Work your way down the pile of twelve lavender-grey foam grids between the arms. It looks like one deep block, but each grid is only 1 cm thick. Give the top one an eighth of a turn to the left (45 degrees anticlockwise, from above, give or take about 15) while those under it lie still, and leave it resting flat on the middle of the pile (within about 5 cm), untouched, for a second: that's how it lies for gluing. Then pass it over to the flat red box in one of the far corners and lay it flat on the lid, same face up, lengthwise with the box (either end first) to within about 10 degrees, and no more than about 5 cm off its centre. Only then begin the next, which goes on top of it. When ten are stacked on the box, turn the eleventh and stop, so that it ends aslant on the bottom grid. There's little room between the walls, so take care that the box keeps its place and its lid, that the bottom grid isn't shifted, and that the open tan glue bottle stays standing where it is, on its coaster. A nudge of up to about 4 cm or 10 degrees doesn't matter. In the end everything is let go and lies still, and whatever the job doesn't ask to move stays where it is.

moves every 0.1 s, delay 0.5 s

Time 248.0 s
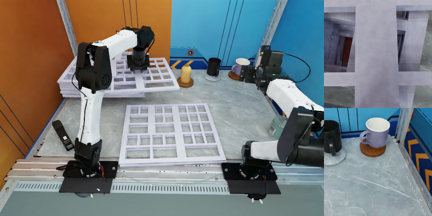C541 R605610432524538589597496476093 L471628461488588546598504517032

L473487541508511496490
L471488538508510497490
L470489537507510497490
L469490536506508498490
L469491535506507498490
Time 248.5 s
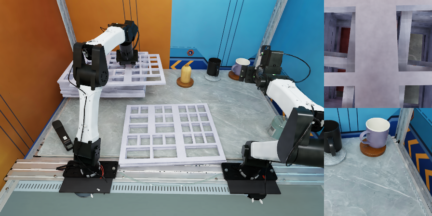C541 R605610432524538589597496476093 L458627473494588547600502509032

L479492526505506498490
L483495521505505498490
L486495520505504498490
L490494518505504498490
L492500516506503498490
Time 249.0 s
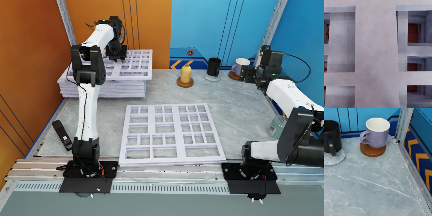C541 R605610432524538589597496476093 L446626484499587549600500502032

L495506511505502498490
L497507512506502498490
L498496512508501498490
L497493510507501499490
L497495509507501499490
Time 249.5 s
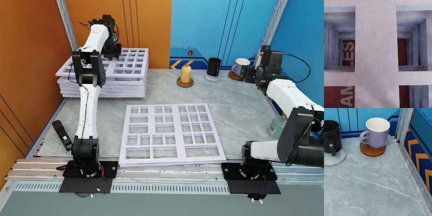C541 R605610432524538589597496476093 L437628491500587549600501499032

L497496509507501499490
L497496507507501499529
L497496504506501499529
L497495503505501499526
L497487504507501499500
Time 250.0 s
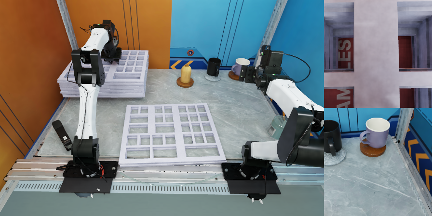C541 R605610432524538589597496476093 L437633491501588548600500498032

L497486503506501499500
L497486503506501499500
L497487504505501499500
L497486504505501499500
L497487504505501499500
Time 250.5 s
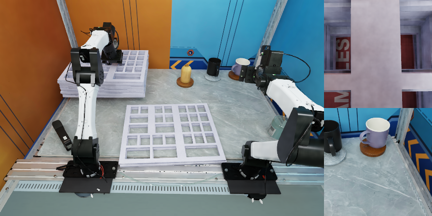C541 R605610432524538589597496476093 L437636491501587549600500498060

L497488504505500499500
L497488504505500499500
L499490505504500499500
L501493505503500499500
L502496504
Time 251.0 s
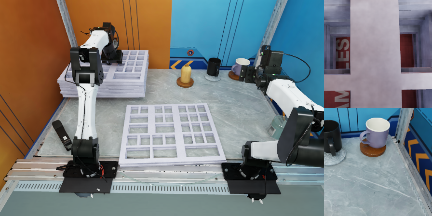C541 R605610432524538589597496476093 L437636491501587550600500497060

L502496503
L502497503
L501497503
L501498502
hold
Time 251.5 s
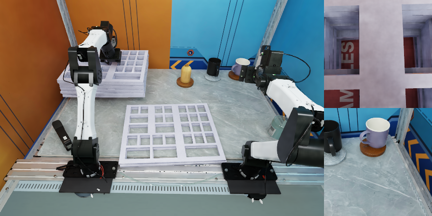C541 R605610432524538589597496476093 L436633491502586552600499497060

L501504500
L501504500
L501504500
L501504500
L501505499
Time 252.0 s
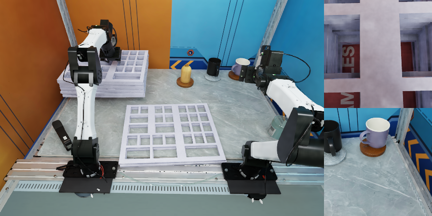C541 R605610432524538589597496476093 L436632492502584554600499497060

L501505499
L501505499
L500505499
L500505499
L500496499
L500488499
L502478496
L505474491
L513486479495499500511
L520499470493499501511
L527510461491499501506
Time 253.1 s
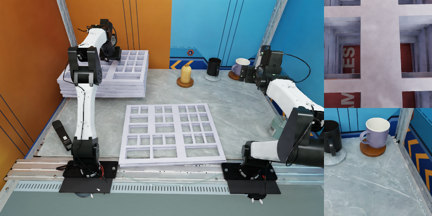C541 R605610432524538589597496476093 L436630492502584554600499497060

L529497460496499501500
L527482465502498501500
L525475469506497501500
L524478471506496501500
L524485470504496501500
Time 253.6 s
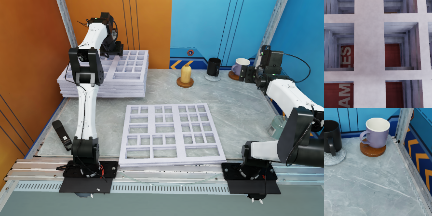C541 R605610432524538589597496476093 L440625488503586551600498497070

L524489470503496501500
L523491468502496501500
L523490467502496501500
L523489467502495501500
L522488467502495501500
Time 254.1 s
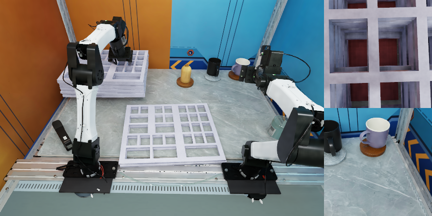C541 R605610432524538589597496476093 L452625475504588547600498496070

L521490466501495501500
L520492464500495501500
L519494462499495502500
L519495461499495502500
L518496461499495502500
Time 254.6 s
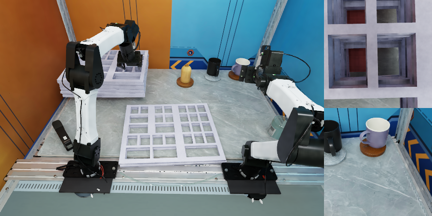C541 R605610432524538589597496476093 L466624461503589546600498497070

L517496460499495503500
L516496461499494503500
L515496461498494503500
L514497461498494503500
L513497461498494503500
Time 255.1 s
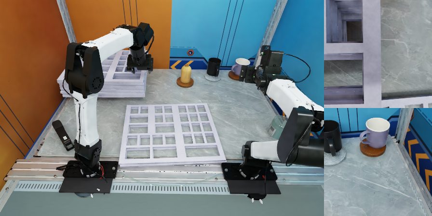C541 R605610432524538589597496476093 L480623449504589545600497498071

L513496461499494503500
L514494462499494503500
L514493463500494503500
L513498466500495503500
L513506469501495503500
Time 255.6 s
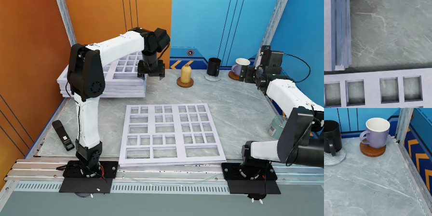C541 R605610432524538589597496476093 L491623436503590543600497499071

L510518473501495504500
L509527475500495505500
L508534477501495505500
L511534480502496504500
L513535481502497503500
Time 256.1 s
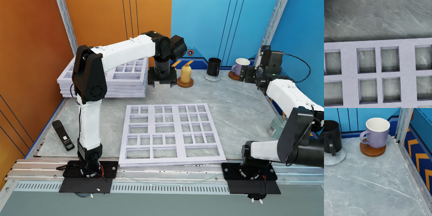C541 R605610432524538589597496476093 L503623421503591541600496501071

L514535482502497503500
L514535482503497503500
L514535481503497503500
L512536482503497503500
L511537483503497503500
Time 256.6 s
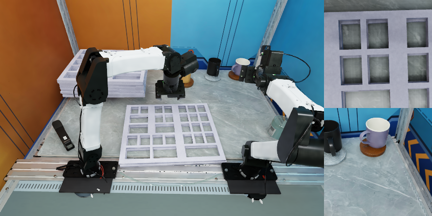C541 R605610432524538589597496476093 L511632409501592539600497502071

L505538490503497503500
L500537495503497503500
L497533499503497503500
L495527502503498503500
L495522502503499503500
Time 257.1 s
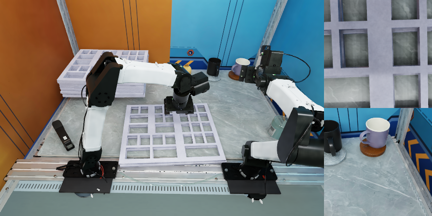C541 R605610432524538589597496476093 L520645399502592539600497503071

L493519502503499504500
L492517502503500504500
L491517501503500505500
L490515501503500506500
L490515501503500506490
